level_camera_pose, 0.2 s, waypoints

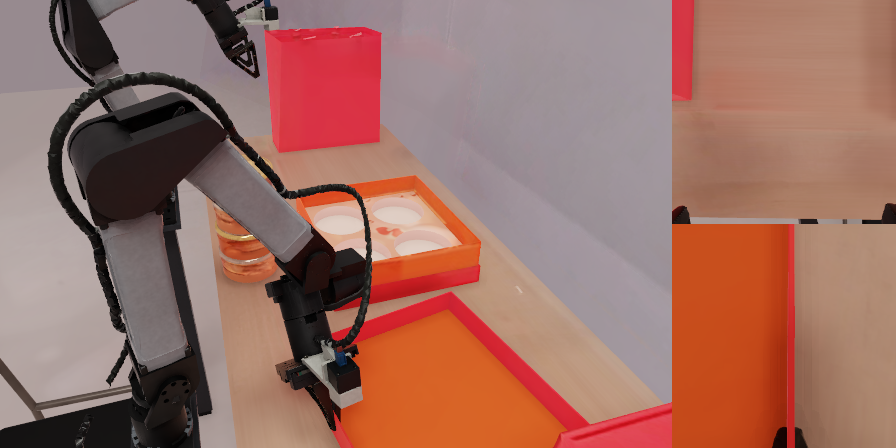R 1 561 396, 28 77 -57, -90 0 -44, 3. L -190 288 1106, 44 89 14, 30 0 -95, 92. Camera 586, 0 54 84, 100 -1 0
R500640349528577443410500456003 L453572526544589514530500405092

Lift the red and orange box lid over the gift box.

R502635349532574441410505457000 L453572527544589514530500405093
